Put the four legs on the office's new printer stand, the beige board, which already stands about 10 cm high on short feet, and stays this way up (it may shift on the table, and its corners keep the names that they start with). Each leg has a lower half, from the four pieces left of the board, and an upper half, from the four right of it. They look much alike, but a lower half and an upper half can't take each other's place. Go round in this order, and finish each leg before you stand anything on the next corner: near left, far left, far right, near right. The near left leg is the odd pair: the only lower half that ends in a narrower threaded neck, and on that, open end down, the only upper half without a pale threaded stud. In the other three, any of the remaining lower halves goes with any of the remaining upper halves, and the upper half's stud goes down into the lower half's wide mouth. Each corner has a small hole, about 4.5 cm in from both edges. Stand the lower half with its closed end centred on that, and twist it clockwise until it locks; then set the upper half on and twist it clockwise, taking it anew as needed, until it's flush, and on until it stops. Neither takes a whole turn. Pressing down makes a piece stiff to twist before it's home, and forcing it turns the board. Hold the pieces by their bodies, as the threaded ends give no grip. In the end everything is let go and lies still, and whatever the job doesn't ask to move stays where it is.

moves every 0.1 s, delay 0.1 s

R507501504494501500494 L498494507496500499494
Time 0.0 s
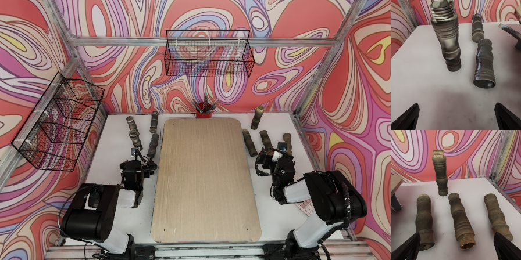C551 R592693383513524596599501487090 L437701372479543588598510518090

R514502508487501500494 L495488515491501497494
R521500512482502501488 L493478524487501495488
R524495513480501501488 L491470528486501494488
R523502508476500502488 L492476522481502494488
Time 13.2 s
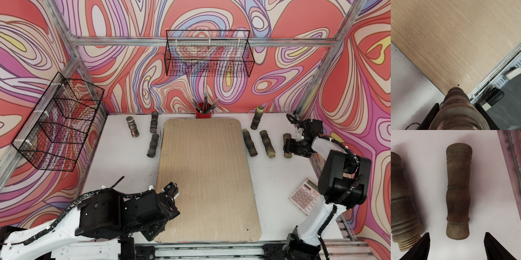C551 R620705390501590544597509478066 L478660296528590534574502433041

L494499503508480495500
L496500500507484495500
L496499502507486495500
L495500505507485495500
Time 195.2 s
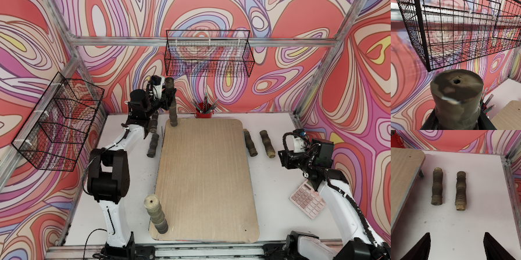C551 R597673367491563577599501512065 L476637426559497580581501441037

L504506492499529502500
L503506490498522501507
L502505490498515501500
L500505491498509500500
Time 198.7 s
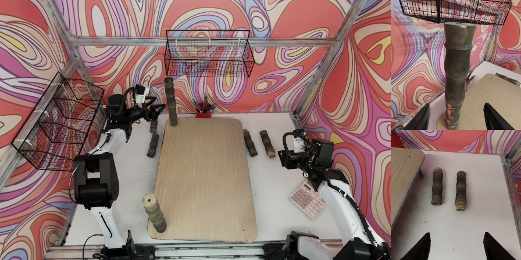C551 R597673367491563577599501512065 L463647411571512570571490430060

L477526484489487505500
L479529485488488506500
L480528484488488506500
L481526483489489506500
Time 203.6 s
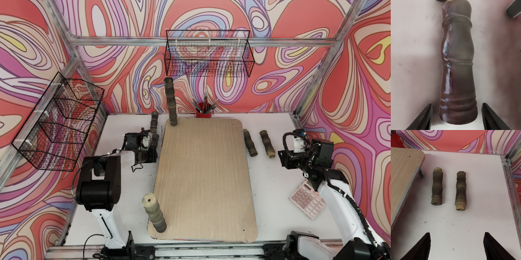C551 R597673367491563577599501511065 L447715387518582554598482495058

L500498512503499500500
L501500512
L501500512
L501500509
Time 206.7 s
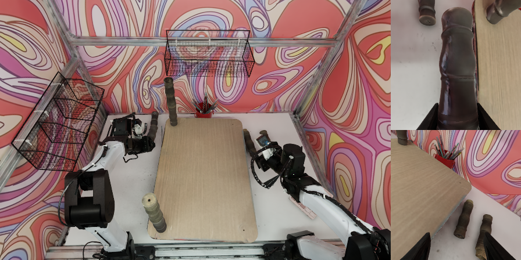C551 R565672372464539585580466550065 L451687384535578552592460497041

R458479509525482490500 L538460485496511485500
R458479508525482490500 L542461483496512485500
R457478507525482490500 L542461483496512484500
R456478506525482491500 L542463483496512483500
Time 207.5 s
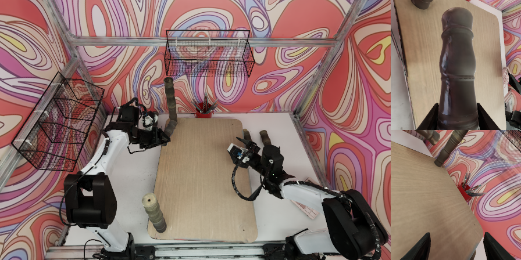C551 R541672376440521577549433556065 L473668377563569534576437487042

R454466506529482493500 L543473485493512484500
R454469504529482494500 L530481489494509488500
R454472503528482494500 L518487493496506491500
R454474502528482494500 L509492496498504494500
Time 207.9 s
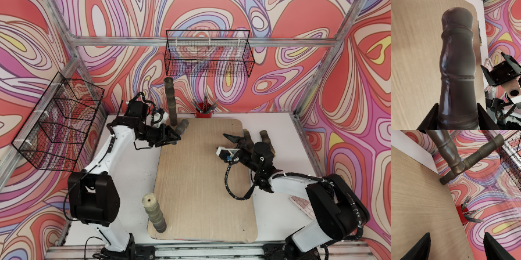C551 R526669378426510567531417547065 L484662373574563523567427485042

R454474501528482494500 L506494498499503495500
R457476500527483494500 L505494500501502496500
R462478499524485495500 L504493501501502496500
R467481498521487496500 L504494501502502497500
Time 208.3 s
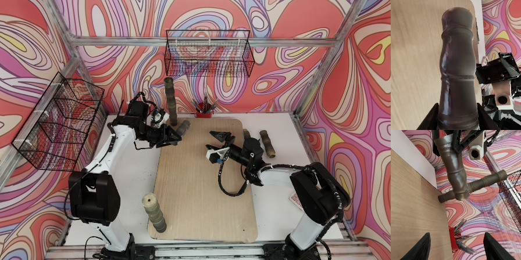C551 R514666379417503555518407533065 L485661372576562521565425486042

R477484498516491498500 L503495502502502498500
R480486498513492499500 L501498501
R482488498512493499500
R482487499511493499500
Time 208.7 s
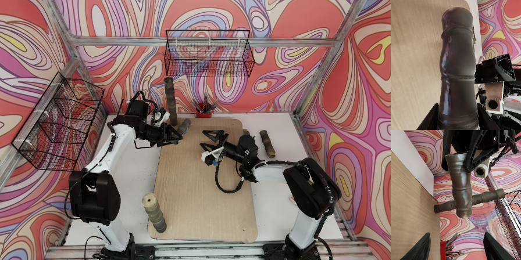C551 R508665379413500548513404523065 L485660373577560521563424485042

R483488499510494499500
R484489499510494499500
R484491499509495499500
R484492500508495499500
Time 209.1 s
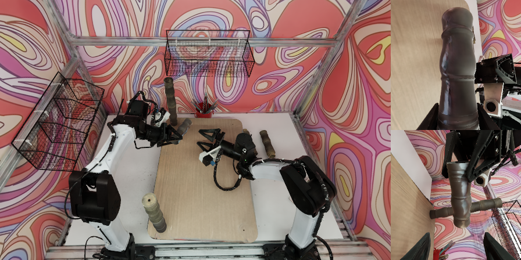C551 R505664379410499544510402517065 L485660373577560521563424484042

R486492499507495500500
R489492500506496500500
R492493499504498501500
R493493499503498501500
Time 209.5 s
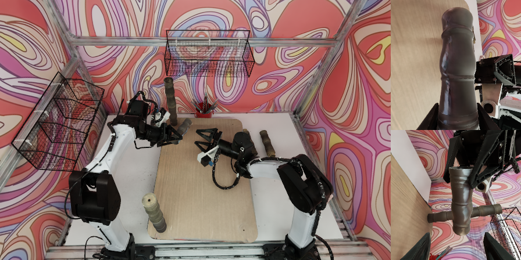C551 R503664379409498542508401514065 L485660373577560521563424483042

R494493500503499501500
R494493500503499501500
R495493500503499501500
R497495500
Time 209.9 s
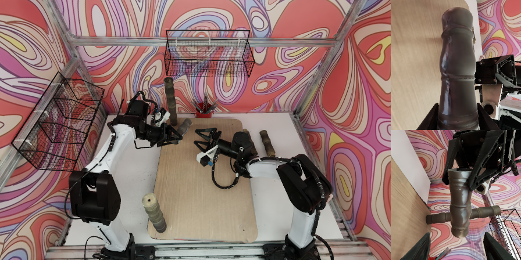C551 R502663379409497541509401512065 L485660373577560521563424483042

R499497500
hold
hold
hold
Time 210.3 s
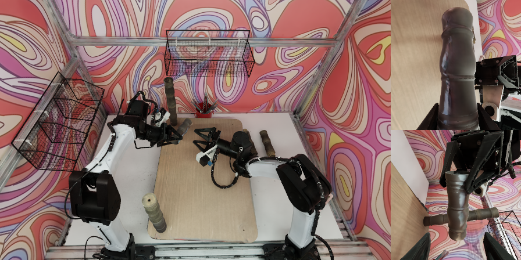C551 R501662379408496540509401511065 L485660373577560521563424483042

hold
R492499506
R485498511499501500500
R477497515
R477501515497502499500
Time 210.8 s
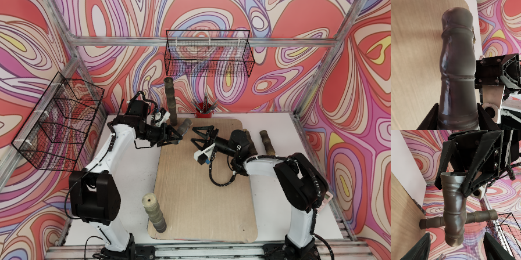C551 R497660381408493538511401509065 L485660373577560521563424483042

R480505515496503499500
R485509514495504498500
R488510512495504498500
R490508511496503498500
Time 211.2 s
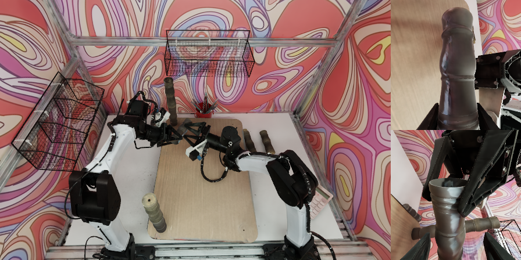C551 R490659384408493539511401509065 L485660373577560521563424483042

R492507510496503498500
R495507508496503498500
R496507507496503498500
R495507507496503498500
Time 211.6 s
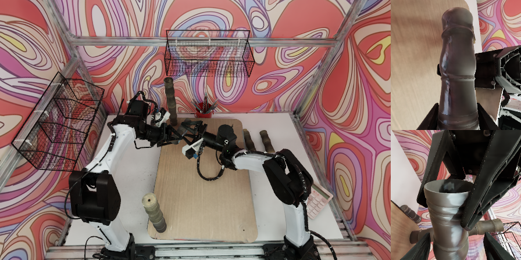C551 R487659385408493539511401509065 L485660373577560521563424483042

R493507508497502498500
R494507508497502498500
R497507506497502498500
R500507504496503498500
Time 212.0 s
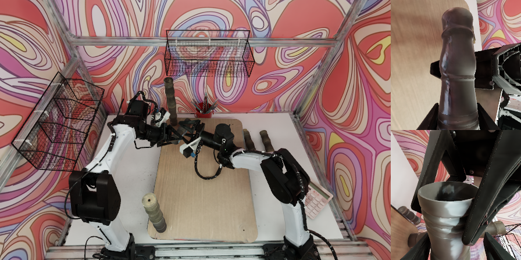C551 R485659387408493539511401509065 L485660373577560521563424483042

R501507504497503498494
R501506503497502498494
R501506503497502499488
R501505503497502499488
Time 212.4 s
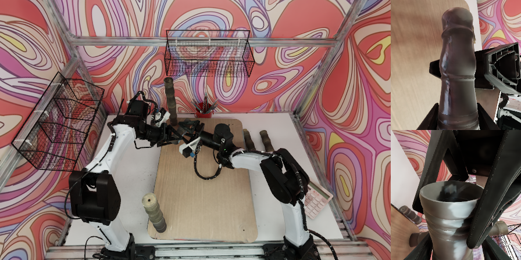C551 R485660387408495540510401510056 L485660373577560521563424483042

R501503502498501499488
R501502501499501499488
R500500500499500500488
R500499500500500500488
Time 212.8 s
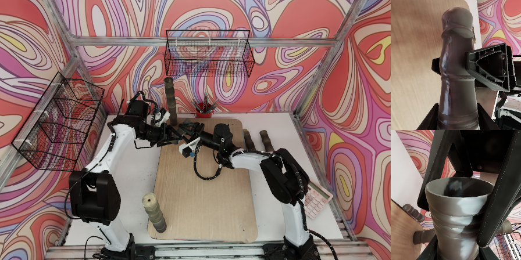C551 R485661388409497541509401512037 L485660373577560521564425483042

R500499500500500501488
R500499499500500501488
R500499499500500500494
R500499499500500500494
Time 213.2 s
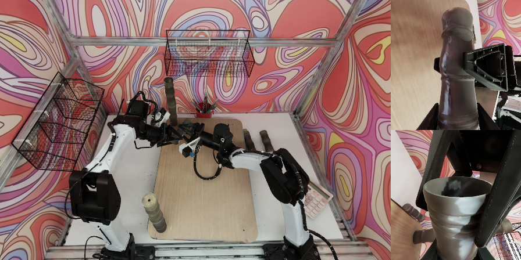C551 R485661388409497541509401512035 L485660373577560521564425484042

R500499499500500501494
R500499499500500500504
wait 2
L500499500500500499524
L501499500500500499524
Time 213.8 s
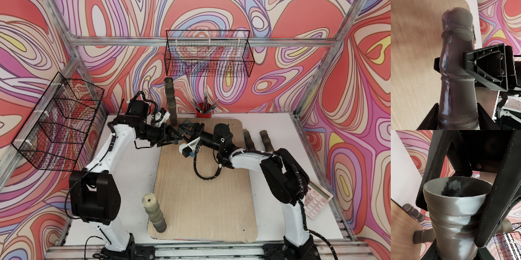C551 R485661388409497541509401512035 L485660373577560521564425483049

L501499499500500499516
R501498500 L501500498
R502498501 L500500498
R502498501 L500501497
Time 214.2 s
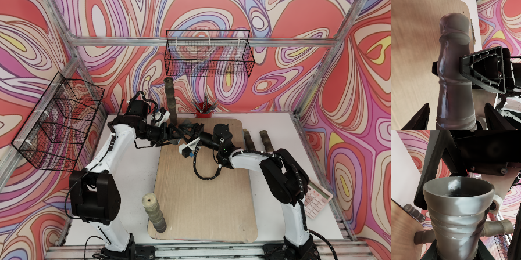C551 R485661387409497541509401512035 L485660373577560522563425483065

R501498500 L491494495
R501498500 L482487492
R509499503495501501500 L472479490499500501500
R516500505488503502500 L467473488
R524502507482504502500 L467485494503497505500
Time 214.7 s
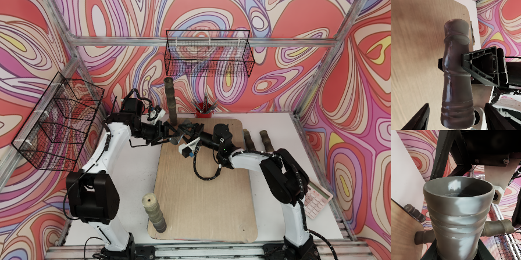C551 R485663387409499541509402516035 L478654374577559524564425483065

R529499508478506503500 L469500500505493509500
R532494510477507504500 L472516509506492511494
R532494509476507504500 L472523517508491513494
R531498507475507504500 L471528526509490513492
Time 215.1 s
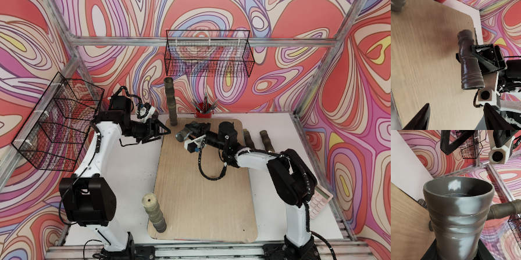C551 R494663390412506547513408536035 L471655375572562531569429485060

R531503506474507503500 L470530530509490513495
R530505506474506503500 L471530532509490512500
R530505505473506503500 L471531534509489512500
R530505504473506504500 L471536535508489511500
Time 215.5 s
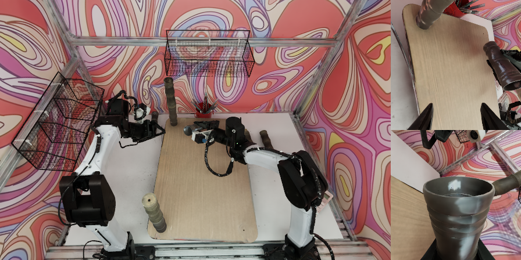C551 R503665394416517552518419556035 L464662382563565542576437484055

R530503503474506504500 L471539535507489511500
R529501502474506505500 L470539536507489511500
R528499501475505505500 L470537536507489511500
R527497501475505506500 L471535536508488511500
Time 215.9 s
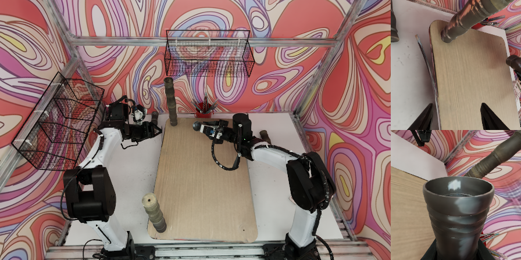C551 R513669396421529554526437573035 L458672391554567551582444487055

R526493501476505506500 L471535536508488512500
R526490501476505507500 L471536535508488512500
R526490500477505507500 L470535536508488511500
R526491499476505507500 L470536535509488511500
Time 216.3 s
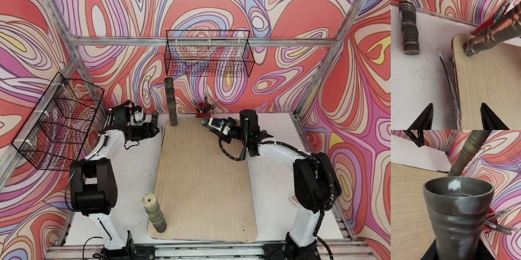C551 R523670399425539553536457583035 L453682400544568559587452490055

R525493498476505507500 L471535535509488511500
R525493497476505507500 L473535535509488511500
R525494496476505507500 L474534536510487511500
R516495494482502506500 L479524526508490508500
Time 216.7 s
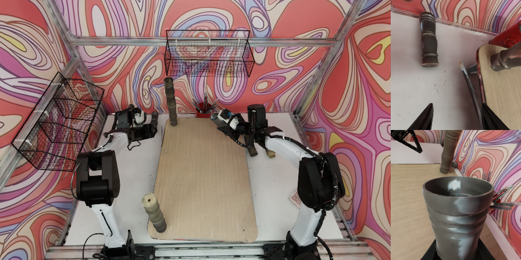C551 R532670401428548551546477586035 L447692409533566567591460494055

R514497494483502506500 L483522523508490508500
R511499494483501506500 L486519522508491508500
R512498496483501506500 L487522522508491508500
R508498497487500506500 L489520516505492506500
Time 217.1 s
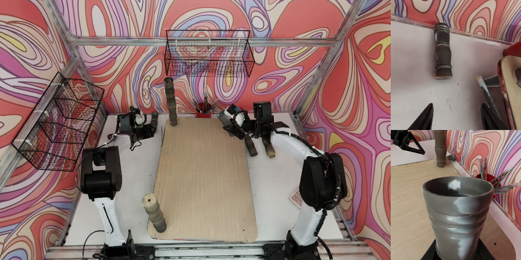C551 R538669400430552548551491585035 L443697415525563573594465498055

R503503496490499504500 L493518513504493506500
R498508494492497503500 L495514512504494506500
R496506495494497503500 L496514512504494506500
R496504497496496503500 L496515510504494505500
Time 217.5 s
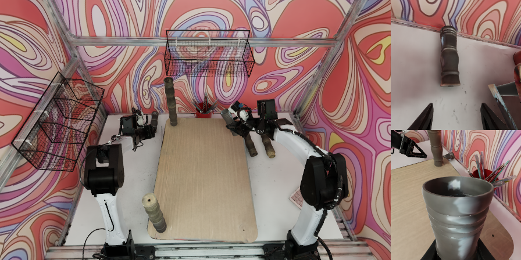C551 R540669400430554547554496584035 L443701418521562576595468500055

R495503497497496503500 L495514510504494505500
R496502498498497502500 L494512510504494505500
R498500498 L495514509503494505500
R499497499 L495514508503495505500
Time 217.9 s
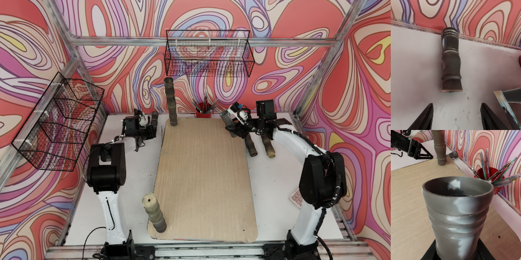C551 R539670399428554543551500586035 L443704420518560578595470501055

R499497500 L495510506502495504500
R500498501 L495507504502496504500
L495504504502496503500
L495505503502496503500
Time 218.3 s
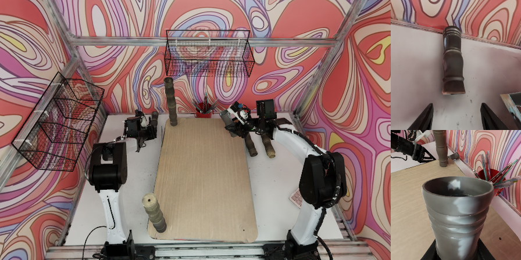C551 R538670399427553543551500586035 L443705421516560578596471502055

L496505503501497503500
L496506502501497503500
L497506501500497502500
L497505500
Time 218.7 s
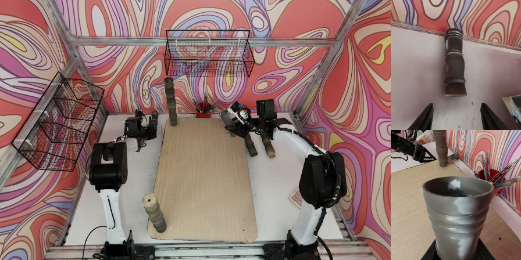C551 R538670399427553543551500586035 L442706422514559579596473503055

L498504499
L499503499
L500502499
hold
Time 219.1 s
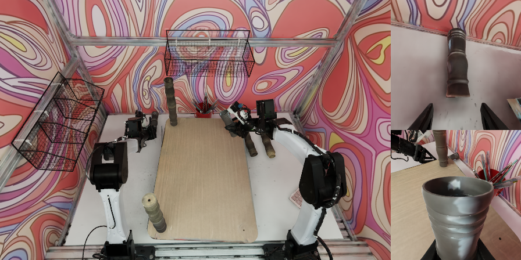C551 R538670399427553543551500586035 L442706422512559580596474505055

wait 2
R504500509502497506500
R508499518504494511500
R511497526507491517500
R512493529510488521500
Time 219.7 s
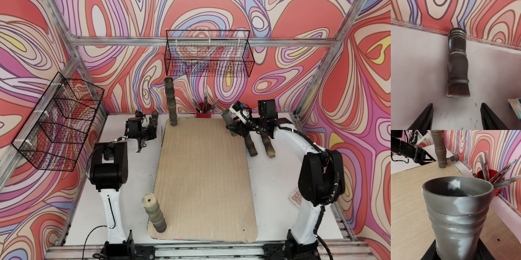C551 R542672404423548542549503587035 L442706422512559580596474505055

R508487527513485523500
R505481525514483524500
R504480524514482524500
R505481522513481524500
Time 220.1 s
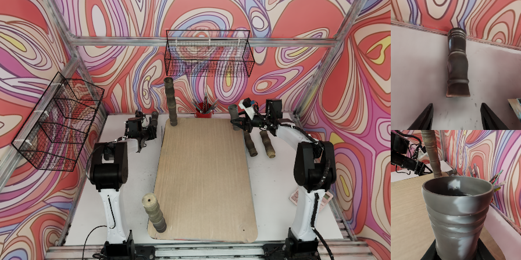C551 R546673414412530538541505591035 L442706422512559580596474505055

R504486518512481521500
R504490513511482518500
R501496504509485513500
R499500497507488508500
